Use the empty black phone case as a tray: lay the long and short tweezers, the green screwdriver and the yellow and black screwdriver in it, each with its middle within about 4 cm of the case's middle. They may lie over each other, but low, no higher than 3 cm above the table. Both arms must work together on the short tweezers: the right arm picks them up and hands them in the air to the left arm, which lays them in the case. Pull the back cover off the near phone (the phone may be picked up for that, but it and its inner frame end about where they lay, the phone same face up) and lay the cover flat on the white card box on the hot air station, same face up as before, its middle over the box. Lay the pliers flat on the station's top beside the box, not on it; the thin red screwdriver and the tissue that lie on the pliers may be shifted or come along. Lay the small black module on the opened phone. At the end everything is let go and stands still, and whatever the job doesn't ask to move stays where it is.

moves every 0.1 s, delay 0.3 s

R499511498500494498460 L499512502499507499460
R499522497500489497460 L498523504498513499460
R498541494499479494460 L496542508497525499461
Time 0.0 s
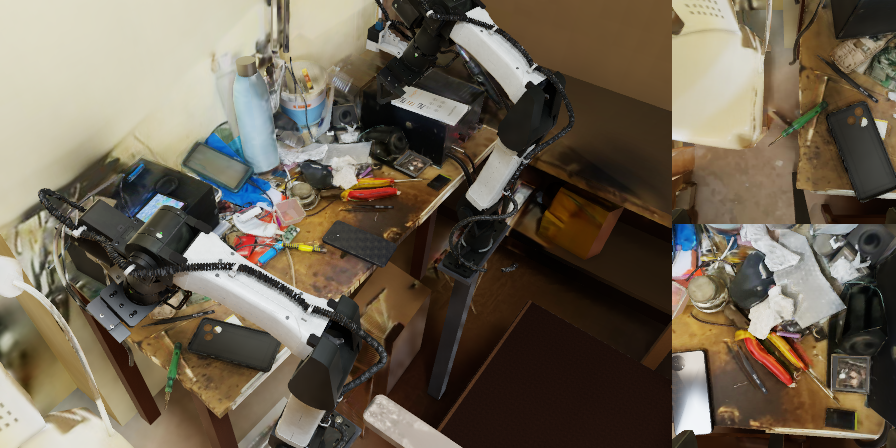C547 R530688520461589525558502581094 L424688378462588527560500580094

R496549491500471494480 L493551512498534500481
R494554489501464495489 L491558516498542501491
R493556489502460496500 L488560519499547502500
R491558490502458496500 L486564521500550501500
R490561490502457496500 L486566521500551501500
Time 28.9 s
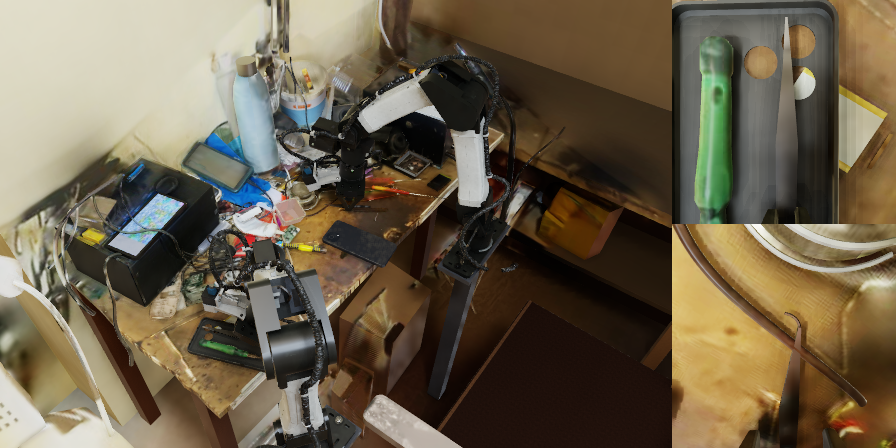C547 R507761503495600499504501600031 L454758407460591510527501596008

R490503501
R490503501
R490503501
R490503501
R491503501
R493503501
R494503501
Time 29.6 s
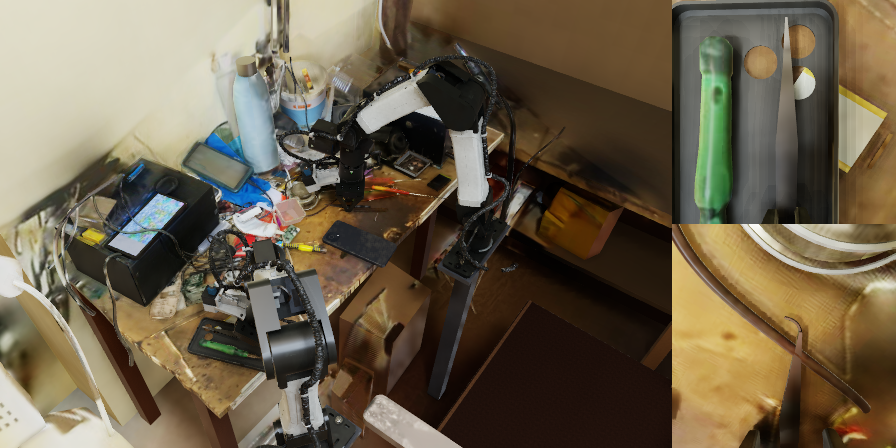C547 R507761503495600500504500600031 L454758407460591510527501596008

R496503500
R496503500
R496503500500501501469 L500500499500501500515
R496503500500501501469 L500500499500500500515
R497503500500501500488 L500500499500500500512
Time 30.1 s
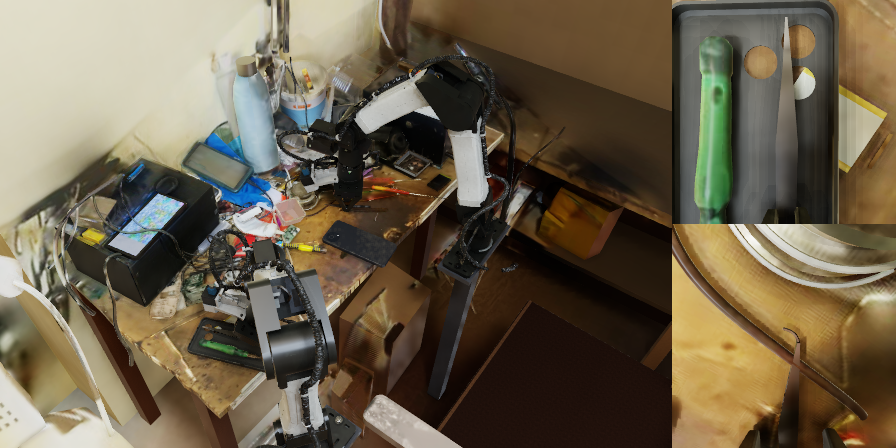C547 R506761503495600500504500600031 L454758407460591510527501596008

R498503500500501500493 L500502499
R498503500500501500493 L500502499
R498503500500500500493 L500502498
R498503500 L500490498
R498503500 L500479498
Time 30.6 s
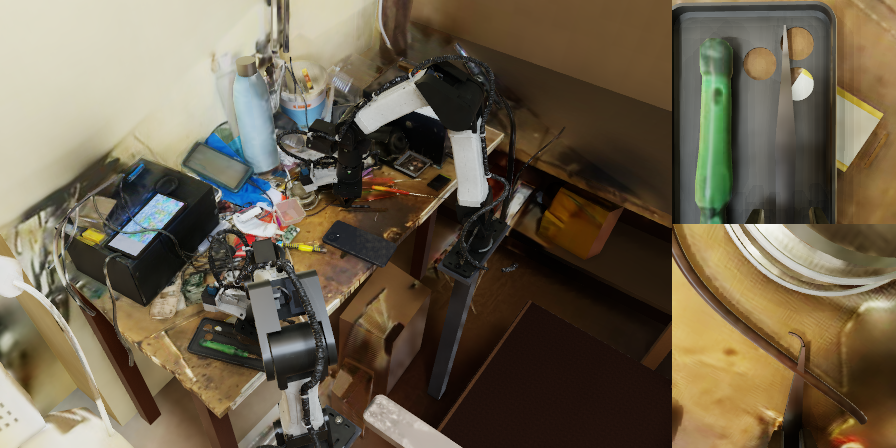C547 R505761503494600500505500600008 L454758408460591510527501596022

R505501500 L504460503502501499500
R511500500 L508447507504501498500
R517498499 L525450519510502492500
R524495499 L540460529516503486500
R524485497 L551471535520503481500
R523473498 L554475540523503479500
R513453494497501499493 L554471547526502478500
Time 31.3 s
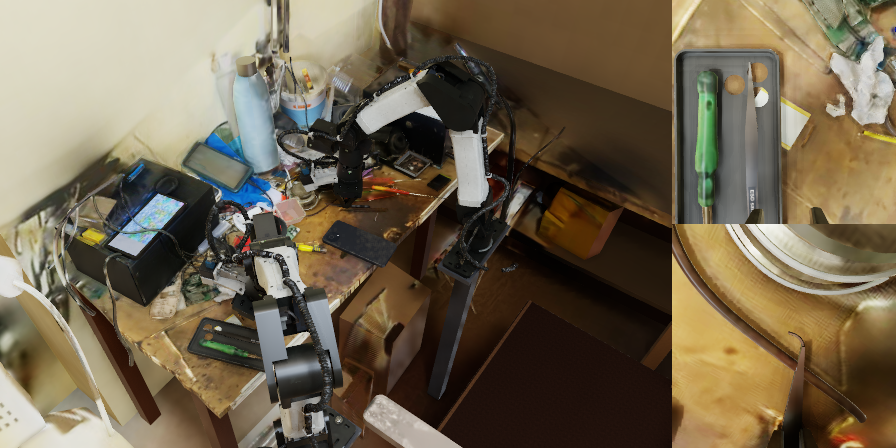C547 R506761503492600501505500600008 L459738416463590525530487594022

R507437488494501500493 L554466555530502478500
R489438469485504503493 L550463559532501479500
R478448449476507504493 L547462558532501480500
R473461432467508503493 L538464551528501483500
R470468424463509501493 L530467545525501486500
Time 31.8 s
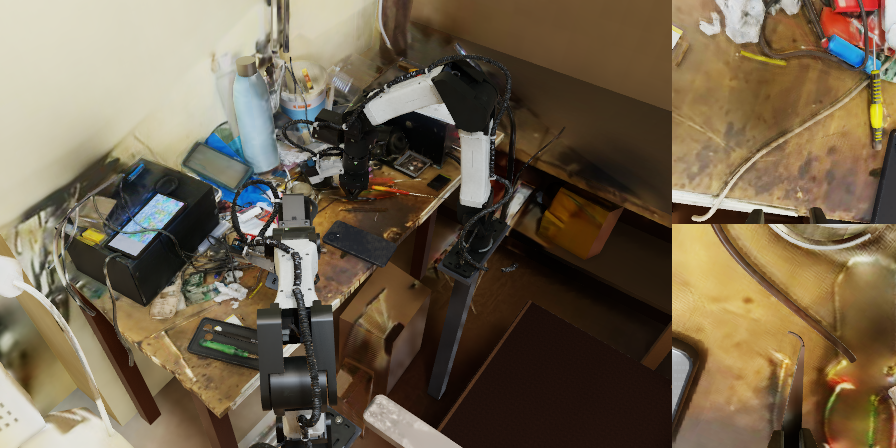C547 R506748502491600498506502600008 L479731430486586549529457585022

R467472424461510500493 L519475533518500490500
R466471425460511500493 L511481524513500493500
R467468429462511501493 L506487517509500496500
R467467434463511502493 L504490514507500497500
R471470446469510502493 L504491513506501498500
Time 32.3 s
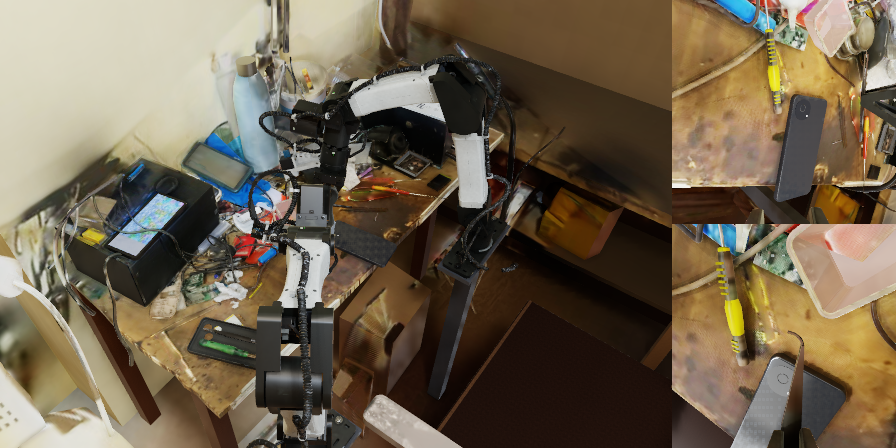C547 R490738479483592464512538592008 L489723441497575566521436574022

R473472457474508503493 L504492512506501498500
R481477473482506503493 L503493511505501498500
R487480484487503503493 L503495508503501499500
R492484491492502503493 L502498505
R495486494494500503493 L501501503
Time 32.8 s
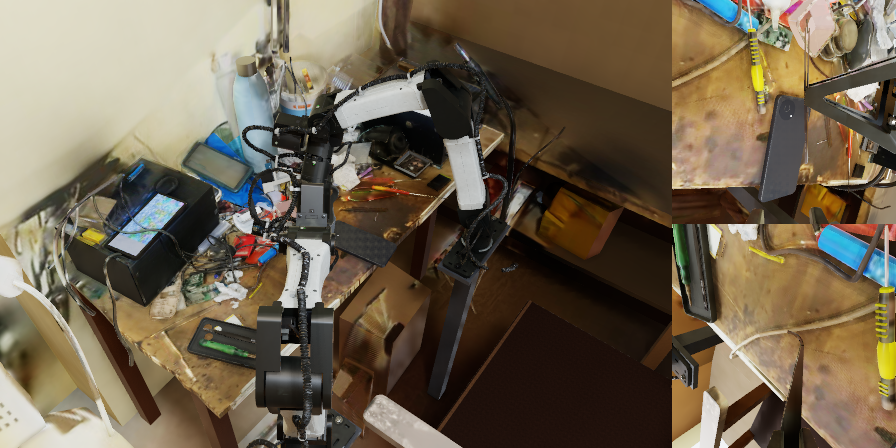C547 R481733460478577440521564574008 L490721443498572570520432570022

R496487495495500503493 L500502500
R497488495495499503493 L499502499
R498489496496500502493
R499492498497500502493
R500495499
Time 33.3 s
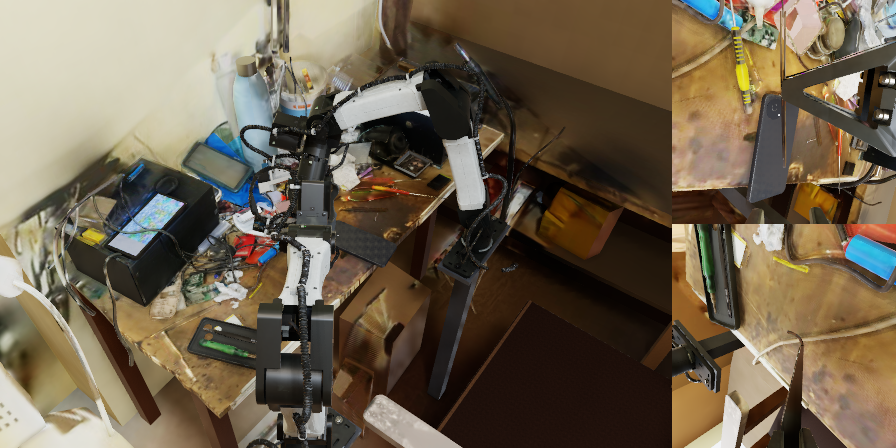C547 R480731458476573436522568570008 L490721445499570571520431569022

R500497500
R500498501
R500498502
R500498502
R500498501
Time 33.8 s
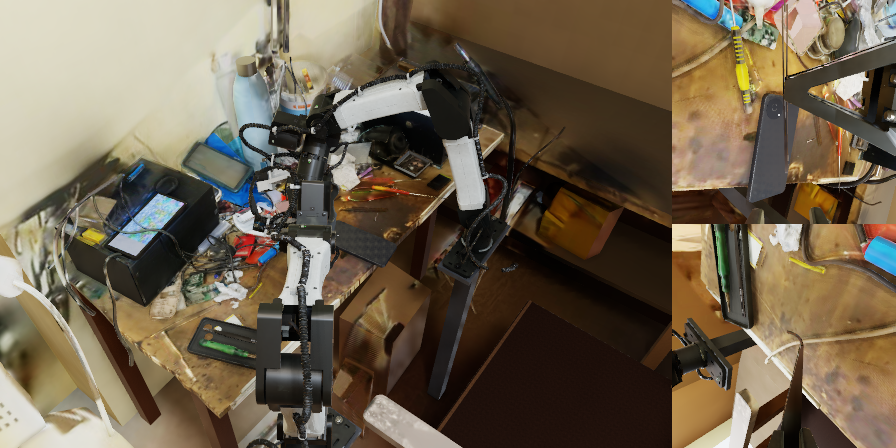C547 R479729457475571434521571568008 L490721445499570571520431569022

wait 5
L500507506500500500514
L500514513500500500514
L500519519500500500507
L500518523
L500511523503500500500
L500506522505500500500
